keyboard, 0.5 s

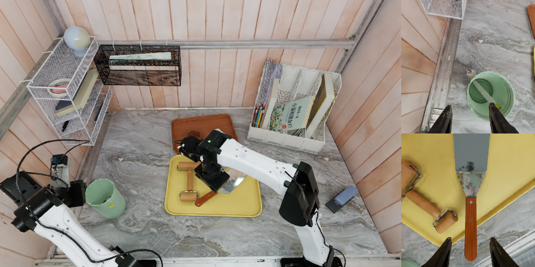R 41 740 369, 5 100 5, 71 0 -70, 46. L -380 650 313, -10 73 67, 99 0 15, 44. Camera 880, 0 78 63, 100 0 0

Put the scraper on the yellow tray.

esc
